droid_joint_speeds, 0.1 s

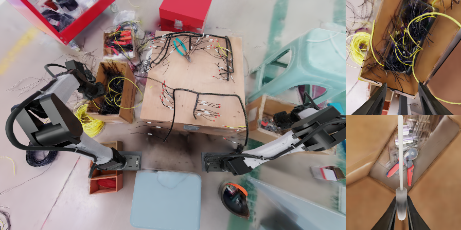R joints -56 137 85 -27 4 17, 245 -657 197, 6 -19 -98, -96 -29 0, 16. L joints 22 110 75 -44 0 0, 364 419 330, 18 8 -98, 37 -93 0, 54. Camera 54 -1 1011, 28 0 -96, 1 -100 0

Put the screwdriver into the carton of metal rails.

[0.02, -0.03, -0.01, 0.04, 0.04, 0.02, 0.64, 0.00, 0.00, 0.00, 0.00, 0.00, 0.00, 0.40]
